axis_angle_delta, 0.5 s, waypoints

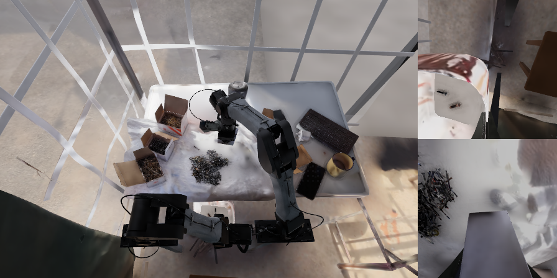R 384 -57 64, 4 -2 -100, 98 -17 4, 44. L 11 -23 -38, 18 -10 -98, -98 -10 -17, 2. Camera -105 26 906, 50 -1 -87, -3 -100 -1

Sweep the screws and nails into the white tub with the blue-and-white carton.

right position: -2.4 -0.9 -2.8; rotation: -0.11 0.11 -0.99 5.5; gripper: 4.2
left position: 0.0 0.6 0.0; rotation: 0.01 -0.03 -1.00 0.3; gripper: 0.0
